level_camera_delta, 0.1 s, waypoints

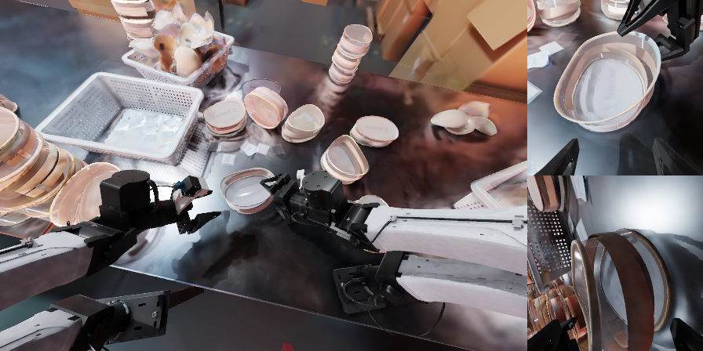R 55 470 200, -66 57 48, 44 82 -37, 93. L -107 454 161, 78 48 39, 45 -1 -89, 66. Camera 530, 6 87 49, 100 -7 0

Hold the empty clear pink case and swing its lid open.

R514509489496500495501 L500499500499500500499
